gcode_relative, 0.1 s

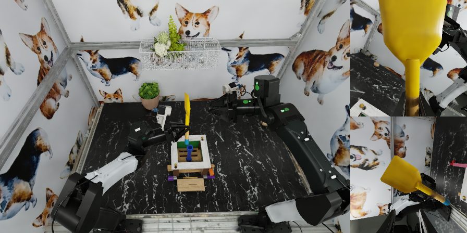R 304 -74 415, 22 95 -24, 2 -25 -97, 34. L 289 10 325, 22 -97 12, -84 -13 53, 16. Camera -130 61 891, 64 -1 -76, -3 -100 -1

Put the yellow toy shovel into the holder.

T1 G91 G1 X0.0 Y0.0 Z0.0 A0.0 B0.0 C0.0 S34.0
T2 G91 G1 X1.5 Y-0.5 Z2.3 A0.5 B-4.2 C0.4 S0.0
